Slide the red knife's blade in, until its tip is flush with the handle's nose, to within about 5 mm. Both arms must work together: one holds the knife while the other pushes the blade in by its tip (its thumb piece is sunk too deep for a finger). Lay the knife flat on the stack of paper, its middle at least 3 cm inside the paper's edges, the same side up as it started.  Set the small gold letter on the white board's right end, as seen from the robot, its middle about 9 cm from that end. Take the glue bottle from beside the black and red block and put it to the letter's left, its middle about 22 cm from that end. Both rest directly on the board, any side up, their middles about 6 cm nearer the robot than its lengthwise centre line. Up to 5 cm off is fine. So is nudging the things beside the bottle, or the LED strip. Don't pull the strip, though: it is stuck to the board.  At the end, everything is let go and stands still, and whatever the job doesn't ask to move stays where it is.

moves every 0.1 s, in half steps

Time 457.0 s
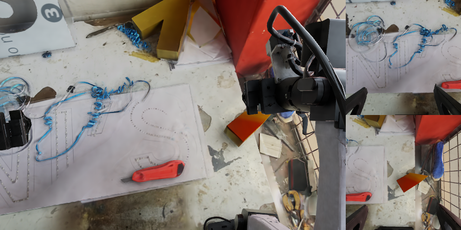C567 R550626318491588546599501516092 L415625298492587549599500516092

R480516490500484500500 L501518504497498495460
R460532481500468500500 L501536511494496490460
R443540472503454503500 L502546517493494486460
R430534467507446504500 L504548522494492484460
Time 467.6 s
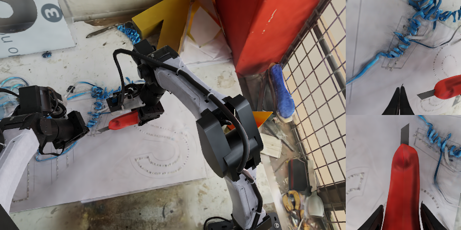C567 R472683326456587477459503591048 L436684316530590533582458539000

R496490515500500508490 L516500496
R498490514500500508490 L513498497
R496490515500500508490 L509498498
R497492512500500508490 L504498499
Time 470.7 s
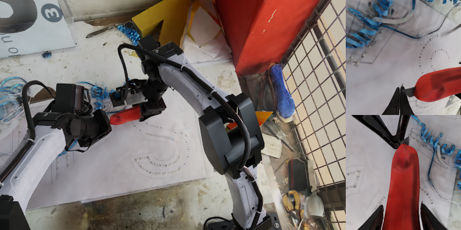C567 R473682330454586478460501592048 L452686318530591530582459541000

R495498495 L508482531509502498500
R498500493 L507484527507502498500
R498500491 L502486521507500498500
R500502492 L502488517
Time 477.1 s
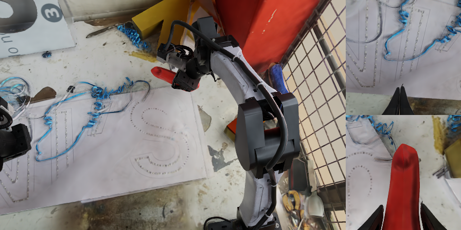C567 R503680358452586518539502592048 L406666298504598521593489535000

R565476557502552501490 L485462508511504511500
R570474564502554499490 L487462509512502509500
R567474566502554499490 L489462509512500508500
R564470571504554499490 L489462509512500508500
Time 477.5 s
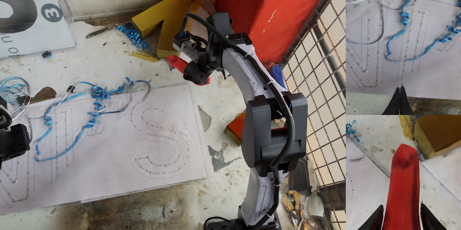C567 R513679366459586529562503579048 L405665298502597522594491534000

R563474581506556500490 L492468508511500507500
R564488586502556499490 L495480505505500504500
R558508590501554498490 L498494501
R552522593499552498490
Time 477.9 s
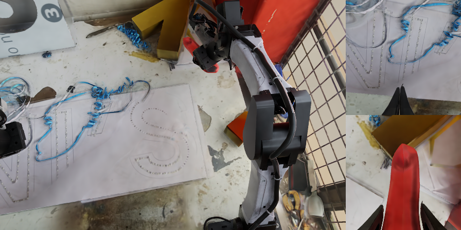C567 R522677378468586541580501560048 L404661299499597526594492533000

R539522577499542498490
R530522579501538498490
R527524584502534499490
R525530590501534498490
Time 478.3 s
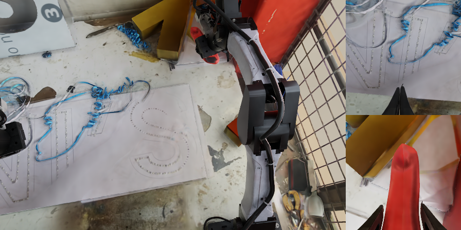C567 R525680391475585546589501545048 L404661299499597526594492533000

R525548583499532498490
R522552579499530498490
R519550567499526498490
R517536550501520496490
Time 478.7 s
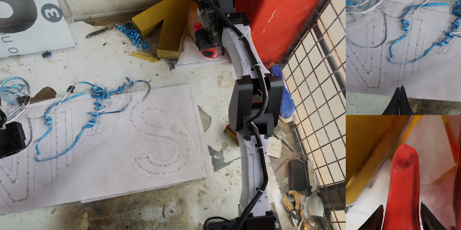C567 R526689402481586547594502534048 L404661299499597526594492533000

R516532533503514497490
R512532524503510497490
R508532523503508497490
R510538517501506496490
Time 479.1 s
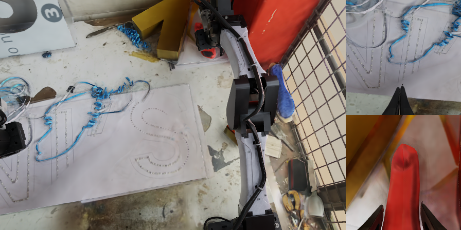C567 R527693404482586548595502531048 L404661299499597526594492533000

R508536517501506496490
R508524515501506496490
R509524511
R507526512
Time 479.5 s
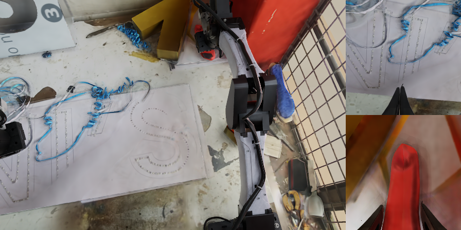C567 R527696405483586548595502530048 L404661299499597526594492533000

R507526514
R507528514
R507526512
R506520510
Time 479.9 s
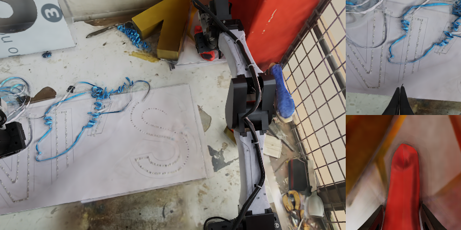C567 R527698405483586548595502530048 L404661299499597526594492533000

R506516508
R506512510
R506514508
R506514508
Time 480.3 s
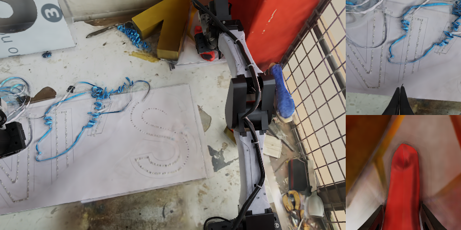C567 R527699406484586548596502529048 L404661299499597526594492533000

R506510508
R505504505
R503504503
R502504501
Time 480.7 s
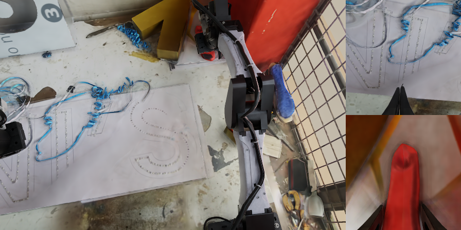C567 R528699406485586549596501529048 L404661299500597526594492533000

hold
hold
hold
R500502500500500500522 L500500500500500500540
R500502500500500500522 L500500500500500500540
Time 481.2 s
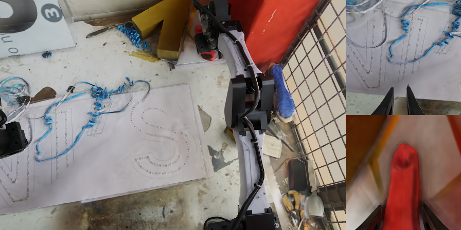C567 R528699407485586549596500528060 L404661299500597526594492533027

R500502500500500500517 L500500500500500500540
L500500500500500500540
L500500500500500500540
L500500500500500500524
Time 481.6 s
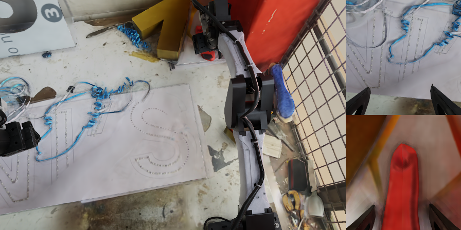C567 R528699407486586549596500528069 L404661299500597526594492533086

L500500500500500500509
hold
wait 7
R501460490
R502418484
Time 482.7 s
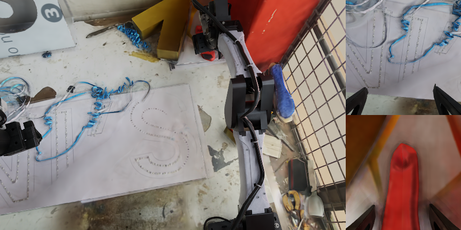C567 R528699406486587547596500528069 L404661299500597526594492533091

R509388459500508500500
R514360448506518502500
R522360433510526503500
R525378430512532501500
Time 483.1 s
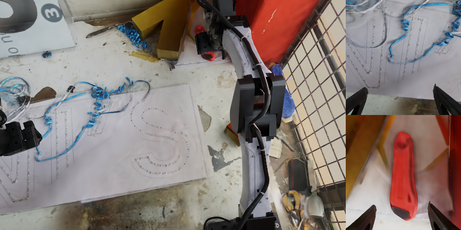C567 R530687396489588546598502521069 L404661299500597526594492533091

R526414426508534500500
R528442419502536501500
R525450416500536500500
R522444419502534501500
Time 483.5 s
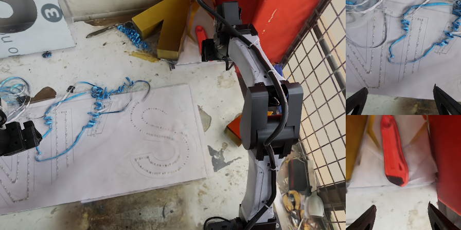C567 R535683382497590544600502504069 L404661299500597526594492533091

R521434423506534500500
R520432420508536500500
R521438423508534500500
R521442421506536500500
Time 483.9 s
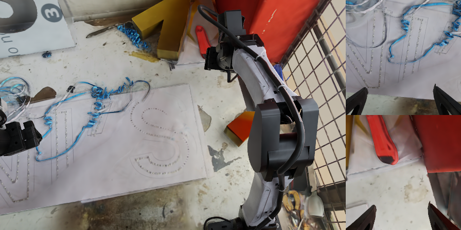C567 R539678370504590544599501487069 L404661299500597526594492533091

R523446417504536499500
R523450415504536499500
R524452413504536499500
R526454412504536499500
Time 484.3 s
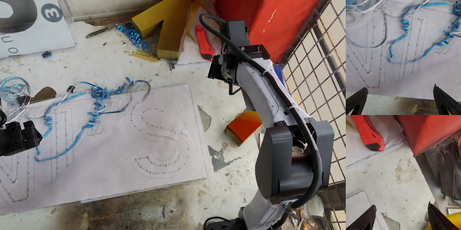C567 R542673357512590541596501470069 L404661299500597526594492533091

R525458414502536499500
R525464414502536499500
R526470412503538497500
R525474416503536497500
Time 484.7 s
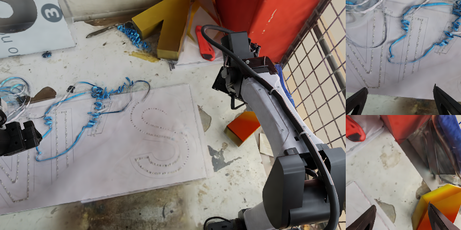C567 R545671345518591537590500456069 L404661299500597526594492533091

R529482417505538497500
R530488419505536497500
R528494420503534497500
R519492447505524497500
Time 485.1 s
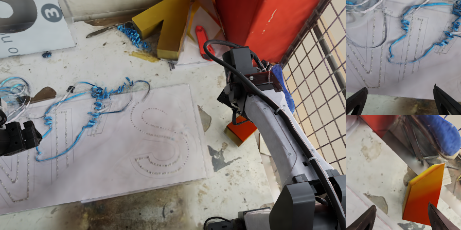C567 R549671332525592531580499440069 L404661299500597526594492533091

R516494457505522497500
R518498457503518497500
R516500455503518497500
R515496461503516497500
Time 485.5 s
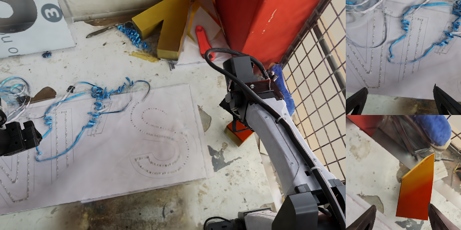C567 R551673327527592529574499433069 L404661299500597526594492533091

R513494466503514497500
R513494468503510497500
R513494468503510497500
R513494468503508497500
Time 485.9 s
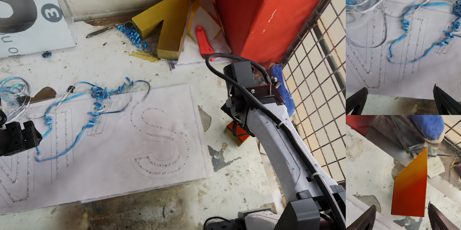C567 R551674324528592527571500429069 L404661299500597526594492533091

R512494470504510495500
R513494475502508494500
R512492480502506494500
R509490484
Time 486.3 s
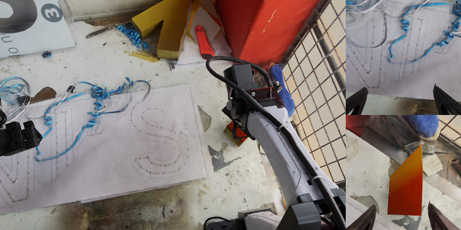C567 R552674322529592526568499427069 L404661299500597526594492533091

R508490486
R506490485
R505492489
R504494493
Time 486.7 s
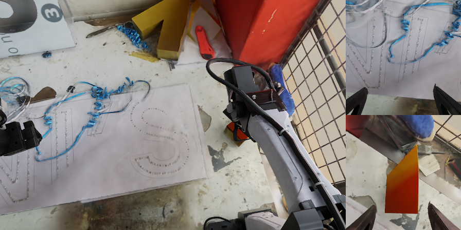C567 R553673321531591527568499426069 L404661299500597526594492533091

R503498497
hold
hold
hold
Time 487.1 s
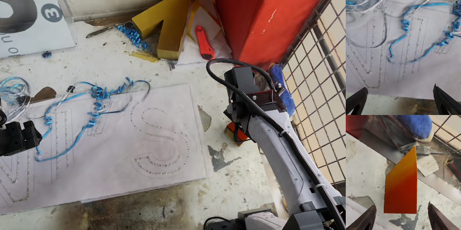C567 R553673320532591527567498426069 L404661299500597526594492533091

R499528502500498500522
R502554507500498500522
R506570510499498502511
R508570508
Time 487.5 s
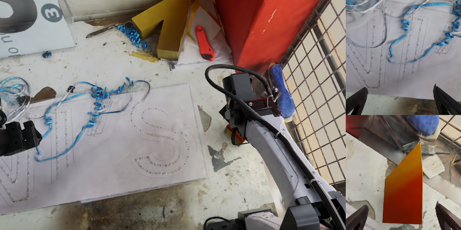C567 R553680322531590530568501426091 L404661299500597526594492533091

R509562505494498500500
R509554505492498500500
R509546506494498500500
R509542506
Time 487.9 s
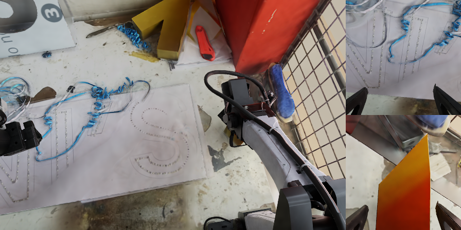C567 R554687322531590529568500426091 L404661299500597526594492533091

R509536505
R509532505
R507530504
R508530502
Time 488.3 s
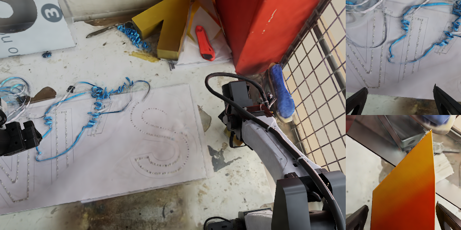C567 R555691323532590529568500426091 L404661299500597526594492533091

R507530504
R507530504
R506524502
R504518501
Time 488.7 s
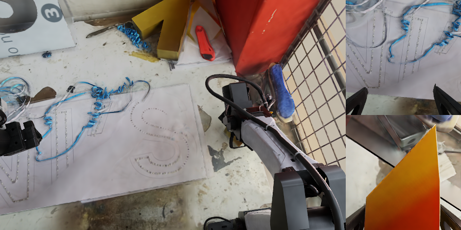C567 R555693323532590529568499426091 L404661299500597526594492533091

R502514501
R501514502
R503514503
R503512503
R500510500
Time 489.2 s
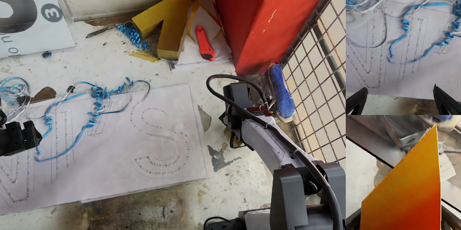C567 R556694323532591527568498427091 L404661299500597526594492533091

R498506501
R498504501
hold
hold
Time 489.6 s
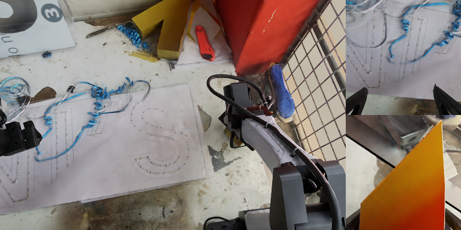C567 R556695323531591527568499427091 L404661299500597525594492533091

hold
R500500500500502500460
R500500500500502500460
R502498501500502500474
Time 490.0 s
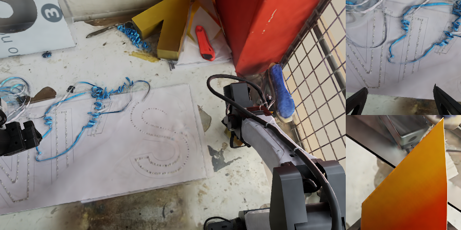C567 R555695323531591527568499427065 L404661299500597525594492533091

R502498501500500500480
R502498501500500500480
R502498501500500500480
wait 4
R490458497500494500490
R479418494500488500490
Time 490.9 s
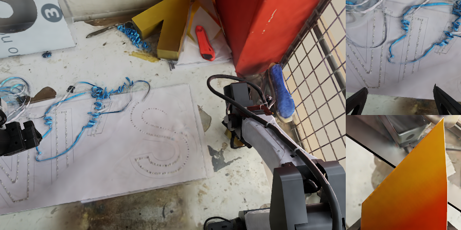C567 R556694320531592522569494428065 L404661299500597525594492533091

R449414498508478500490
R423420516520470503490
R411444507516466502490
R412460495512468501490
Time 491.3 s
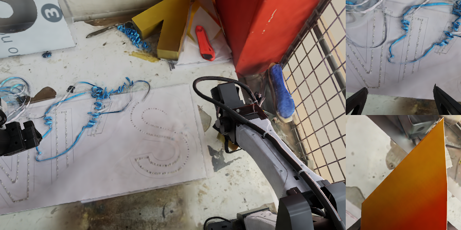C567 R546687317527593527579495439065 L404661299500597525594492533091

R409468492512468503490
R410470488512472503490
R411474484512474503490
R412476482512474503490
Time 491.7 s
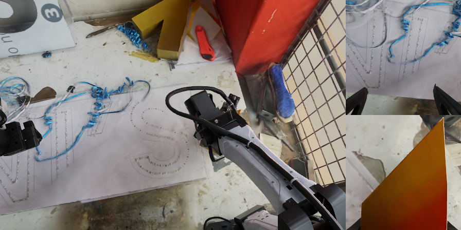C567 R531686314521593532589495456065 L404661299500597525594492533091

R413474483512474503490
R415474483512476503490
R413474485512476503490
R412472489511476505490
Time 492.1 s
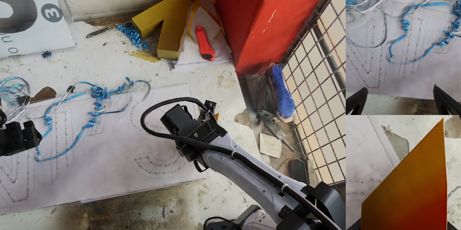C567 R520685309515593534595496470065 L404661299500597525594492533091

R410480488512476503490
R412486489510476503490
R420490491510478503490
R435484501511486505490
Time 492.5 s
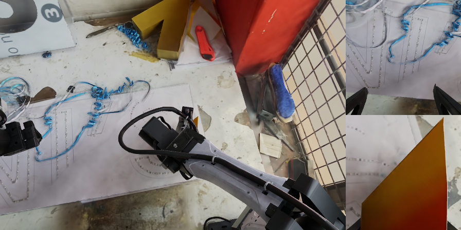C567 R507687304510593536599495486065 L404661299500597525594492533091

R451494505513492506490
R461502508512494508490
R469508506509494505490
R482514499506496500490
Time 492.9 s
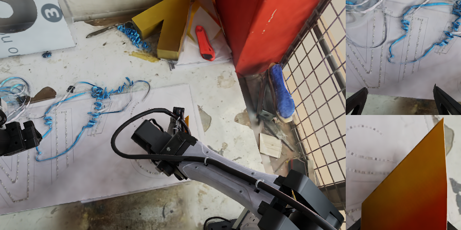C567 R501688305505592539599499489065 L404661299500597525594492533091

R487518494505496497490
R491518494505496497490
R493516496504496499490
R495516496504498499490
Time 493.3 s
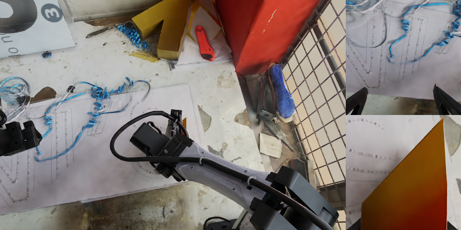C567 R500691305504592539600499491065 L404661299500597525594492533091

R495518495505496497490
R495514495505496497490
R495506495
R497500497
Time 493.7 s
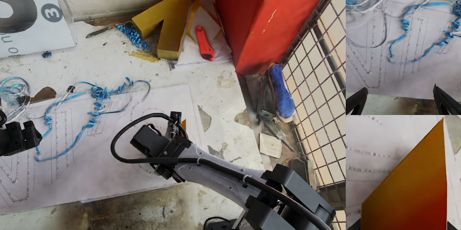C567 R500693304504592539600499491065 L404661299500597525594492533091

R496500499
R496500499
R496498499
hold
hold
